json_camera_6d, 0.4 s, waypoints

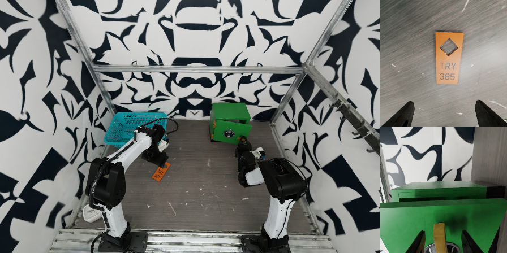R 299 79 910, 19 -72 67, -3 68 73, 45. L -177 192 837, -1 66 76, 89 35 -28, 76. Camera 873, 1 -65 -76
{"right": {"position": [0.299, 0.079, 0.910], "rotation": [0.982, 0.155, -0.106, -0.028, 0.679, 0.734], "gripper": 0.045}, "left": {"position": [-0.177, 0.192, 0.837], "rotation": [0.447, -0.672, 0.591, 0.895, 0.346, -0.283], "gripper": 0.076}}

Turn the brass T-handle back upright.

{"right": {"position": [0.298, 0.076, 0.911], "rotation": [0.984, 0.142, -0.112, -0.014, 0.677, 0.736], "gripper": 0.045}, "left": {"position": [-0.177, 0.192, 0.837], "rotation": [0.445, -0.675, 0.588, 0.895, 0.343, -0.284], "gripper": 0.076}}
